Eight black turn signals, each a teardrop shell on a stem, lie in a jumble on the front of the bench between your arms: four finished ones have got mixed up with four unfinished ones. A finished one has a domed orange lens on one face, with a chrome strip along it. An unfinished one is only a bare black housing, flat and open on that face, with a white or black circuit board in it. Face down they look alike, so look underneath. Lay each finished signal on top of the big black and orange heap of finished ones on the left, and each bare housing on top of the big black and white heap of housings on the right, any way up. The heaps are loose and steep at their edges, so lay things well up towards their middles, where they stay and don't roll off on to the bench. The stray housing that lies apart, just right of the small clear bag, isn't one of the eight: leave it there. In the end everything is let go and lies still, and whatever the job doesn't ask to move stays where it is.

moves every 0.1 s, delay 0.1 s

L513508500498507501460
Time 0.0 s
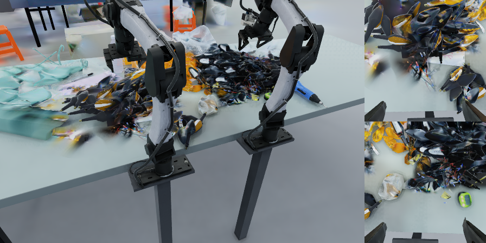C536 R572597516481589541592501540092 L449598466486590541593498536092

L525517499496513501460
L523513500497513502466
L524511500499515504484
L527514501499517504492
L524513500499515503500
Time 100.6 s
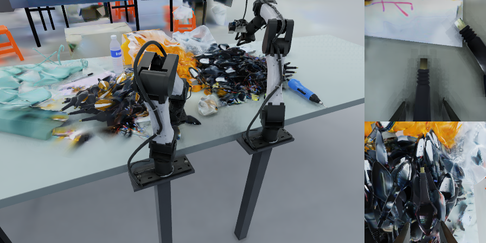C536 R574610576454575547494444583034 L489669470484591539593501537042

R506487477 L500503499497501499460
R506486477 L500502499497501499480
R505482478 L500501500497501499481
R503481480503498500500 L500501501497501499481
R502484481
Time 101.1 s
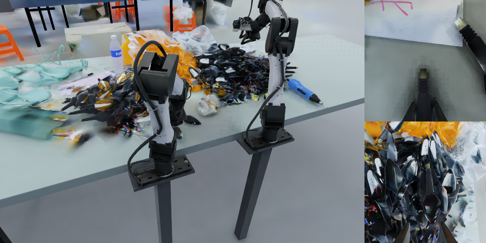C536 R577607571454576546494445583034 L489669470484591538593501537020

R501487482 L500500502
R502488483 L500499502
R502488483 L500499502
R502488484 L500499503
R500489486 L500499503
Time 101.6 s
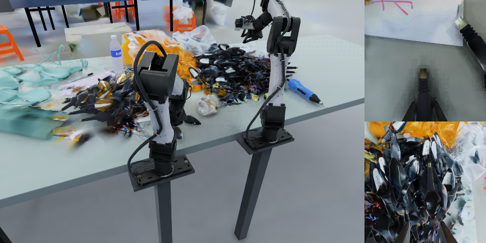C536 R579605568454575547493444583034 L489669470484591538593501537020

R499490487 L500499503
R498492488 L500499503
R498492489 L500499503
R498492489 L500498503
R498491489 L501498503
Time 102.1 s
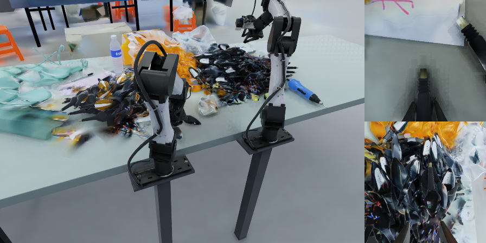C536 R579604567454575547493444583034 L488669469484592537593501537020

R498491489 L502499503
R498491489 L502499503
R498491489 L501499503
R498491489 L501498503
R498491489 L502498503
R498491489 L502498503
R499492492 L501499503
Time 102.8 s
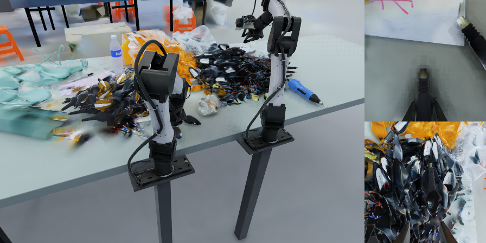C536 R579603566453575547493444583034 L488669469484592536593502537020

R499495495 L501498503
R500500498 L502498503
R500503499 L501498503
R500503499 L501498503
R500503499 L501499503
R500504499 L502498503
R500503500 L501499503
